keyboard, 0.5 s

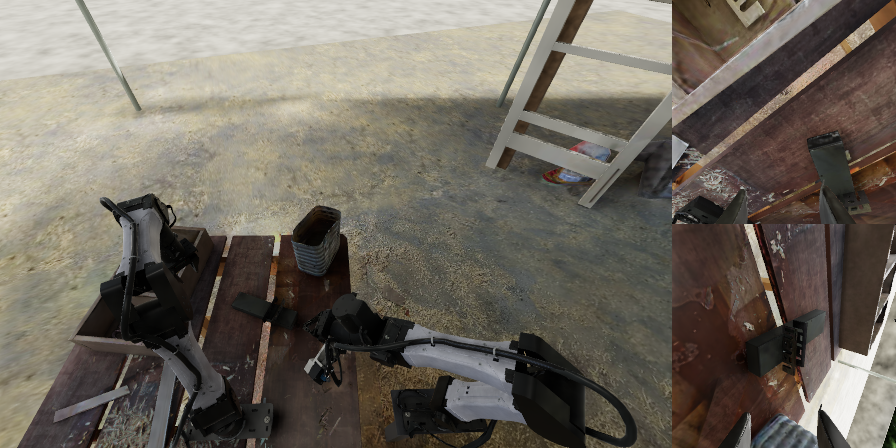R -56 714 262, -76 60 26, -57 -80 20, 37. L -412 686 407, 7 100 -6, 64 1 77, 40. Camera 849, 1 75 66, 100 -1 0

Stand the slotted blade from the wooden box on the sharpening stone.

L> a63 f32 w21 k1 q19
